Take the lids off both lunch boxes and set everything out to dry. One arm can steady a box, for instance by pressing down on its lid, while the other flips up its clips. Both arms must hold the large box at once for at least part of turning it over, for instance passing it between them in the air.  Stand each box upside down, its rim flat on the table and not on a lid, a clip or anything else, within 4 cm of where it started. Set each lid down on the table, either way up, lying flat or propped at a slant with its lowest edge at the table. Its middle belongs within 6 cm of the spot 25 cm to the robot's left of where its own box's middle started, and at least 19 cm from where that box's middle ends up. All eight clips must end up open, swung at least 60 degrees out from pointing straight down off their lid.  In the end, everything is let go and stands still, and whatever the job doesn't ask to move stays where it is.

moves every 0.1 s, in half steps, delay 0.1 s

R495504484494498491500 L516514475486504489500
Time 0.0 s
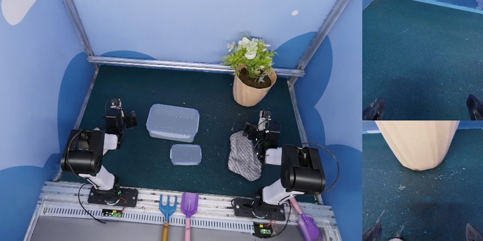C559 R594732388505548588600503493091 L435732401497549587599490510091

R491510466488494479500 L533528450470508477500
R472504434485486464500 L559510419460514463500
R455492413483480452500 L575492397456518452500
R442476394484474438500 L594468385457522445500
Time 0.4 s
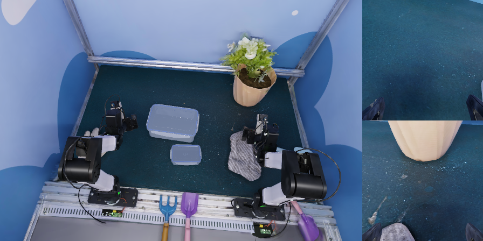C559 R589732380504552586600491501091 L440732393507559580597478507091

R441474383483474430500 L602458381457524440500
R437468377488474423461 L601456393461524443462
R439468379490476420461 L595452404464522445462
R433472389495480424480 L589462412467520448481
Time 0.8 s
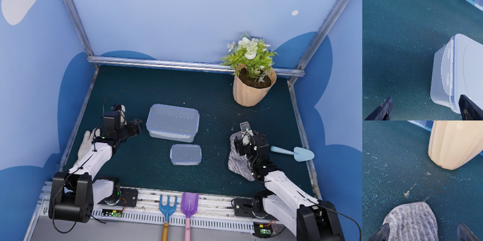C559 R571721364499546589589461522052 L454723378533564570589454501053

R433472402500484430500 L583466417470520450500
R414474418507478430500 L581470419472520451500
R397474427514474435500 L581472419472520451500
R371496425513466427500 L582476421475520451500
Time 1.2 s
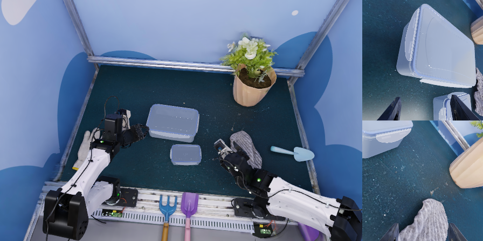C559 R550719347490548587560433544052 L467718366554561558575434499053

R351508422511458423500 L578482423476520452500
R347514427511458428500 L567492431477518460500
R351518432509458434500 L559492439481516466500
R382510451511470456500 L543494457488512476500
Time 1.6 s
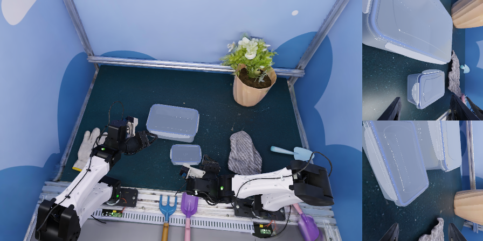C559 R522726333486553583513418555052 L477717355570555546561421501053

R409504464508480469500 L530498467495510484500
R458494483508490483500 L518496483499506492500
R485488496507496490500 L512492491502504494500
R503486502508500493500 L507492498502502494500
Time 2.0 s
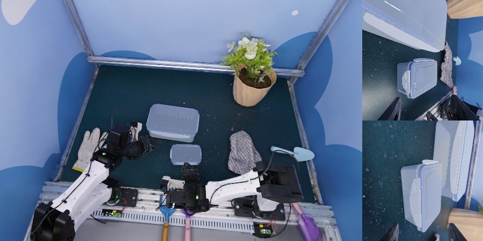C559 R510728328484554582500417555052 L480717351574552542557418501053

R505488504508500493500 L506492499
R505486504508500493500 L506492499
R505486504508500496500 L506492499
R503488502508500496500 L506492499
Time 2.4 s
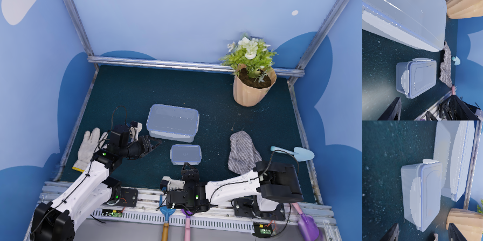C559 R511728329485554583498416554052 L481717351575551543556417501053

R500490503 L504496498
R499492502
R499496502
hold
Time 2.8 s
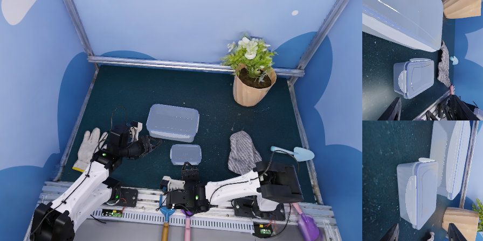C559 R511726329485552584497415552052 L481716351575550542555417500053

hold
hold
R484512508498496506500
R469524514497492510500
R473544530497492510500
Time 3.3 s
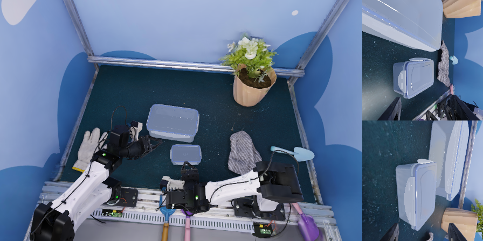C559 R509726329482551584498414551052 L481716351576550542555417500053

R486564542498492503500
R496564545496494499500
R494550541494494501500
R492536537495496504495
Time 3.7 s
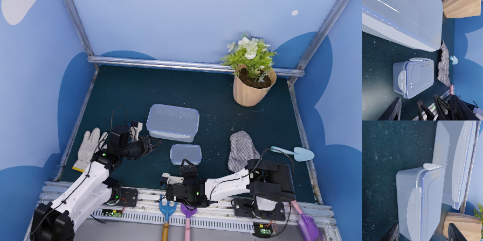C559 R509734336483550585496414550052 L481716351576550542555417500053

R495532534495496504495
R504532528494498501495
R512530521493500500495
R509524512494500501495
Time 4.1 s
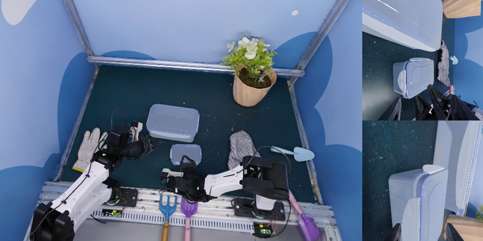C559 R510737341484550585496414550045 L481716351576550542555417500053

R506520505494500501495
R504520501494498501495
R504518501493498502495
R504518501493498502495
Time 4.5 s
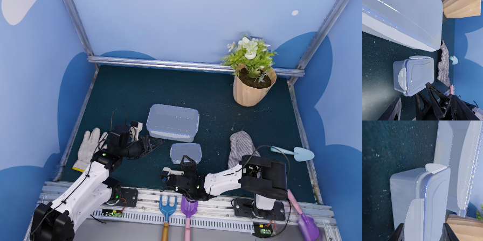C559 R510737342484550585496414550038 L481716351576550542555417500053

R504516501493498502495
R503514500496500502495
R501508498496500502495
R500506497499500502495
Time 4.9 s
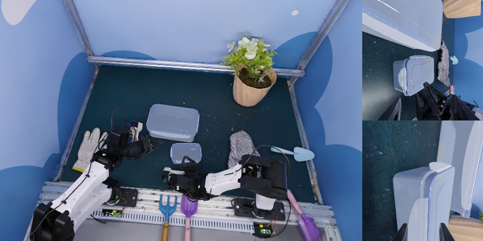C559 R511739342484552584496415552031 L481716351576550542555417500053

R501504498499500502495
R501504498497500500495
R501504498498500499495
R502504497498500499509
